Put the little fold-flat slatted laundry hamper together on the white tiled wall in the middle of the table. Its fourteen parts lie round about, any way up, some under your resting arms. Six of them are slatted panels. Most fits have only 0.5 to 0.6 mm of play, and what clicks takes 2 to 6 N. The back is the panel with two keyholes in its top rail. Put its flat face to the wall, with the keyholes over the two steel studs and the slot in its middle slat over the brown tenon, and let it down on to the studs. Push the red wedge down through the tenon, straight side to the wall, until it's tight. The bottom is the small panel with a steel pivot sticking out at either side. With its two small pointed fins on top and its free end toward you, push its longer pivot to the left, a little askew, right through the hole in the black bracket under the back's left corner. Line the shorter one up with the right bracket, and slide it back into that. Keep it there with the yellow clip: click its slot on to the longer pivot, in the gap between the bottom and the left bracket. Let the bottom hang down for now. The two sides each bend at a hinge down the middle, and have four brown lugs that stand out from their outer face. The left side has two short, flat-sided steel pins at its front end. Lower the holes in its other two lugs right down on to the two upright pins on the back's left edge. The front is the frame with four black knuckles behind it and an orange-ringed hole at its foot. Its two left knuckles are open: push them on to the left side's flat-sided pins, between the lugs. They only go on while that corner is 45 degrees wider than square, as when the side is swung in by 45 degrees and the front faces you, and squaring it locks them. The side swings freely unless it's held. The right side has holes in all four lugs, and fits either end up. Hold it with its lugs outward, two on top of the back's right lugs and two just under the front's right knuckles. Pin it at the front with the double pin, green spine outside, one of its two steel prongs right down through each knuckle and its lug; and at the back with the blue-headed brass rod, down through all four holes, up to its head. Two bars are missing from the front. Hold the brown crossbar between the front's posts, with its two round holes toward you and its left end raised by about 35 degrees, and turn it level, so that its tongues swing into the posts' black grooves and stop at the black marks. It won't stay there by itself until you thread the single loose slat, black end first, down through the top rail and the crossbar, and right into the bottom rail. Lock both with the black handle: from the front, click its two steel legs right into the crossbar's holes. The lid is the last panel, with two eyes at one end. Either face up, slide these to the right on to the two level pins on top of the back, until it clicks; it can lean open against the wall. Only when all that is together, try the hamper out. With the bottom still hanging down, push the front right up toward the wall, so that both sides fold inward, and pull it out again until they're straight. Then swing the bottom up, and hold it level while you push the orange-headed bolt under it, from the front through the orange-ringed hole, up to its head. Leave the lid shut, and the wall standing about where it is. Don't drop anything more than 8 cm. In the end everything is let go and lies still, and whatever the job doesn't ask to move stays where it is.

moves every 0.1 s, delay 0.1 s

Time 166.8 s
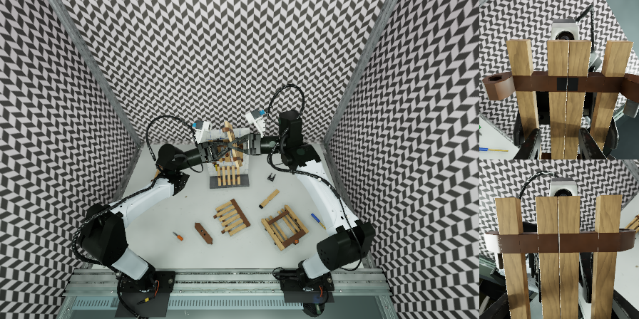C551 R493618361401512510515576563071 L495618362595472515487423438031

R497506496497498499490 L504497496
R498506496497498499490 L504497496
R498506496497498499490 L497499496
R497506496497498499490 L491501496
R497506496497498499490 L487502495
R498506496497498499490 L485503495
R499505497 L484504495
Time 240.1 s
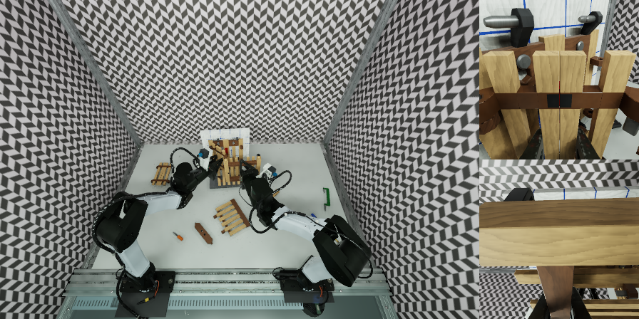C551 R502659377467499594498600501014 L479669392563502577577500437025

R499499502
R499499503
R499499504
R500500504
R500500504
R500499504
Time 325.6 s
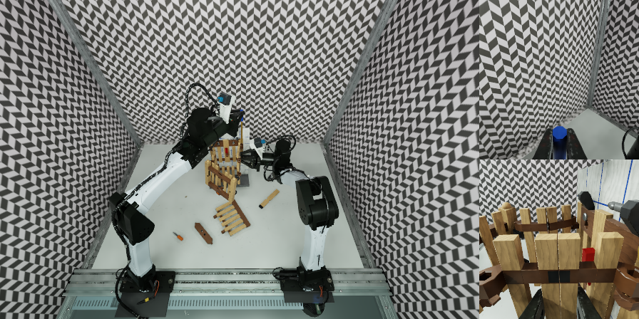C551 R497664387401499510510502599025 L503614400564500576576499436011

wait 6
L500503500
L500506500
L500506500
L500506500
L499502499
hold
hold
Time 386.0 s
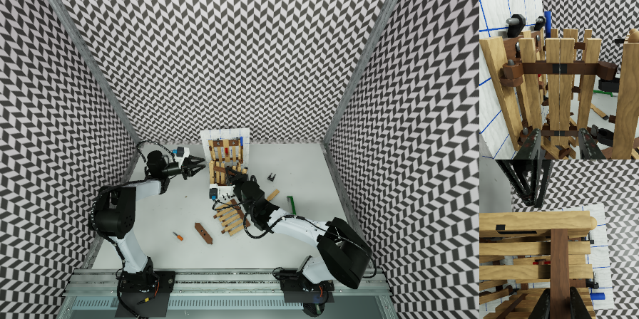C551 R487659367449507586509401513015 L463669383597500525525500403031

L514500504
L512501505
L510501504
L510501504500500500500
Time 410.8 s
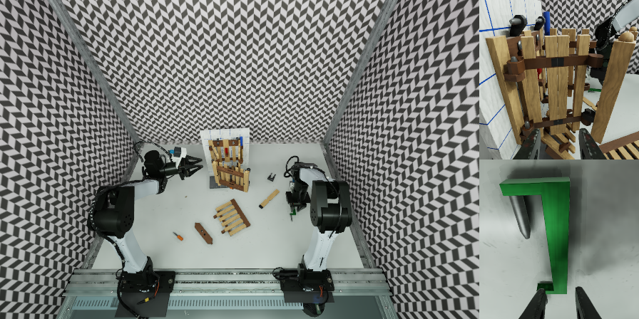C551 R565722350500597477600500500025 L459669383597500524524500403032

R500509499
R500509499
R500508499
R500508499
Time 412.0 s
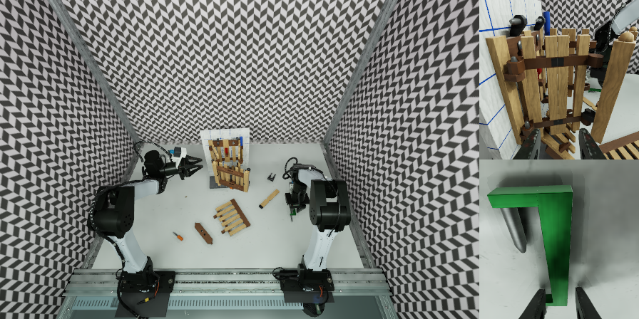C551 R566724350503597476600497501012 L459669383597500524524500403032

R499501500500501501489
R499501500500501501489
R499501500500501501489
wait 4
R499500500500501501514
R499500500500501501512
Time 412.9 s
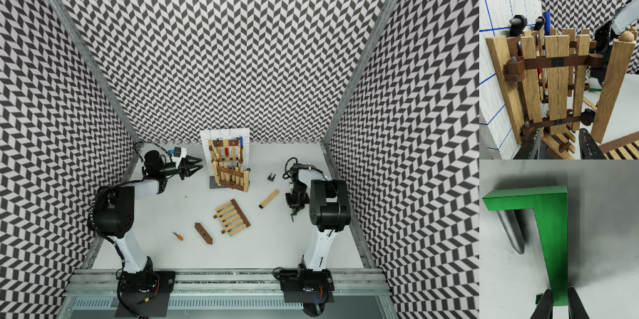C551 R566724350503597476600497501013 L459669383597500524524500403032

R499500500500500501510
hold
R499493498498500500500
R500486496497500500500
R499475498497500500500
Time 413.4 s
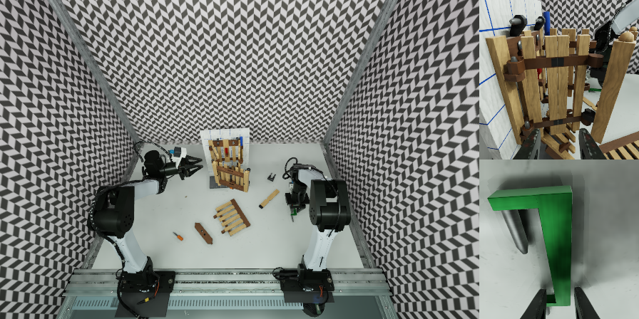C551 R565724349502597475600498501023 L459669383597500524524500403032

R499465503
R499463510501500500500
R499466513503500500500
R499475507
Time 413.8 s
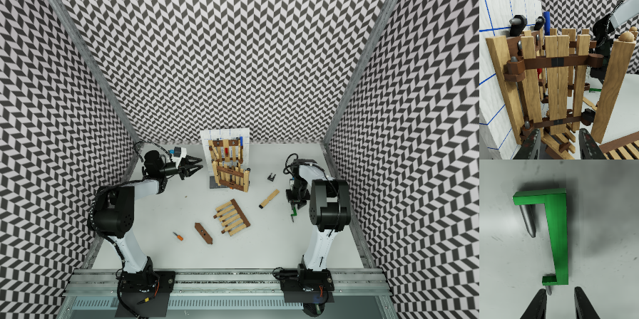C551 R565716353502597476600498501023 L459669383597500524524500403032

R499482502
R499487499
R499488500
R499488501
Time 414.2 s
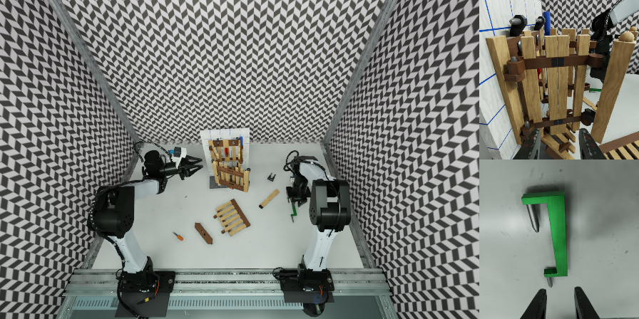C551 R565715353502597475600498500023 L459669383597500524524500403032

R499489502
R499490502
R500491502
R500493502
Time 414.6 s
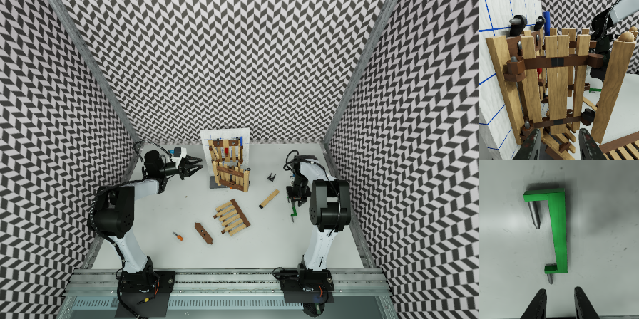C551 R565713353502597475600498501023 L459669383597500524524500403032

R500495502
R500498501
hold
hold
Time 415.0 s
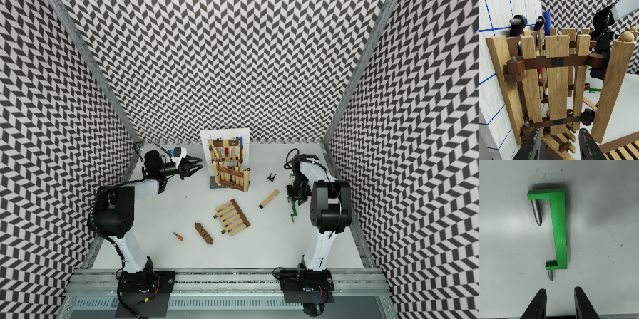C551 R565712353502597476600498501023 L459669383597500524524500403032

hold
R501507498500499501500
R502513496
R503517495499498501500
R503516495
R503515498
R503515498500498501500
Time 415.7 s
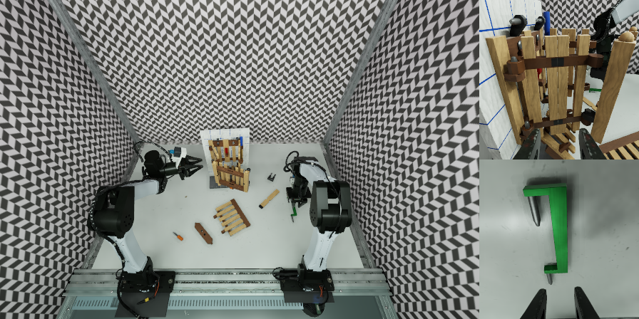C551 R565715352502597476600499502023 L459669383597500524524500403032

R503515497
R502515497499497501500
R503516497499497501500
R502513498
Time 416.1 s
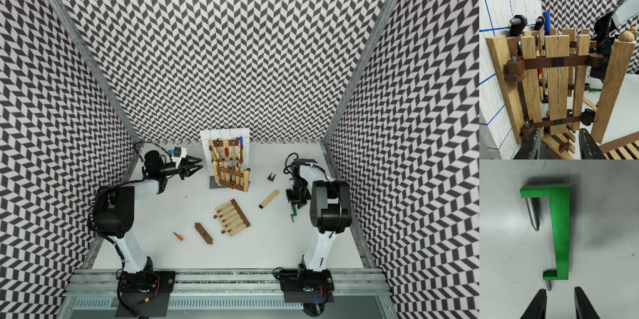C551 R565717351502597476600499504023 L459669383597500524524500403032

R502511498
R502510498
R503509498
R502509497
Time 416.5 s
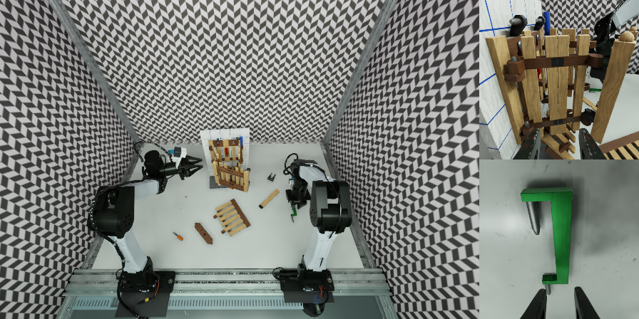C551 R565718351502597477600499505023 L459669383597500524524500403032

R502508497
R502507497
R501505498
R501504499
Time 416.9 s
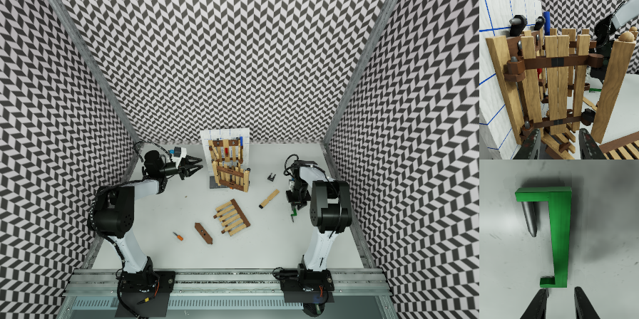C551 R566720351502597476600500505023 L459669383597500524524500403032

R500502499
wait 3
R500503499
R500506498
R500507498
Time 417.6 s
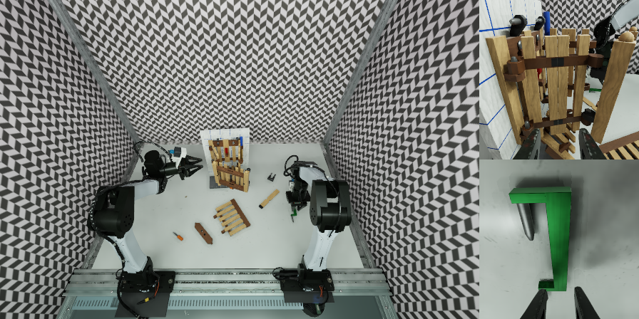C551 R566721350502597475600500505023 L459669383597500524524500403032

R500508499500501500500
R500508500
R500508500
R500506500
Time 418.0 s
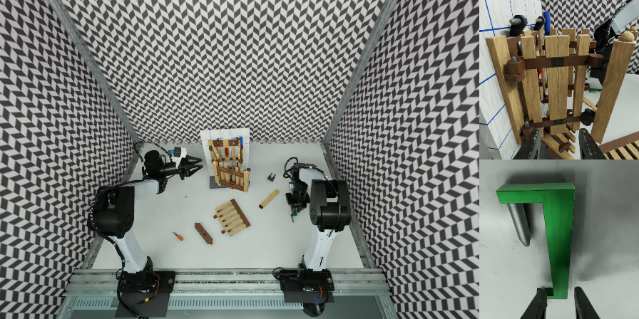C551 R566723349502597474600500505023 L459669383597500524524500403032

R500503502
R500501502
hold
hold
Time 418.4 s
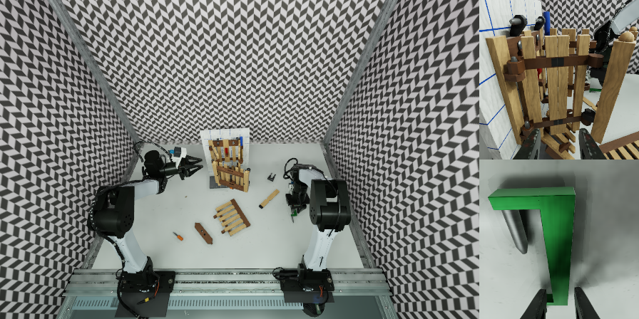C551 R566724349502597475600500505023 L459669383597500524524500403032

R500500501500501501477
R500500501500501500477
R499500501500501501489
R498500501500501501489
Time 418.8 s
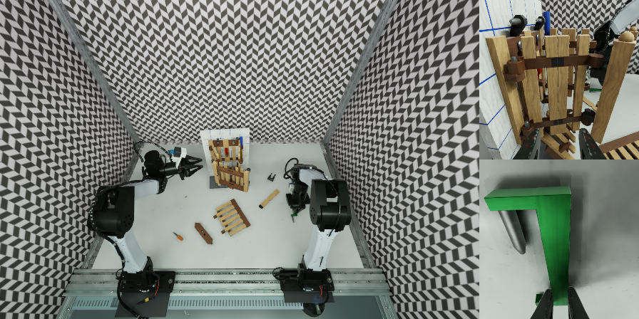C551 R566724349502597475600500505012 L459669383597500524524500403032

R498500501500501500489
hold
hold
hold
hold
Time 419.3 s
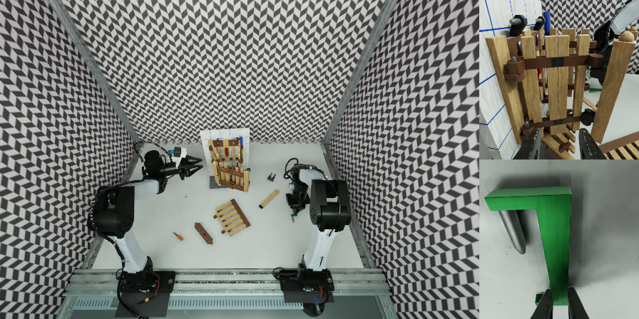C551 R566724349501597475600500504012 L459669383597500524524500403032

R499488496498500501490 L493491492507499502494
R498475490495499501490 L487483483513497504494
R497462497500499501490 L486465467531494507500
R497454505506499502490 L487448453547492510500
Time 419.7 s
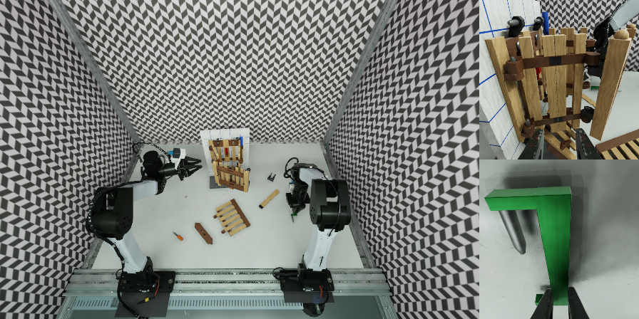C551 R565721349500596472600501503012 L457667380597500526526509404026

R485440530527500509490 L498442450559492513500
R472428552546500515490 L506446453563491514500
R461420568559495519490 L512460462561490514500
R455421577564491520490 L517470467559489514500
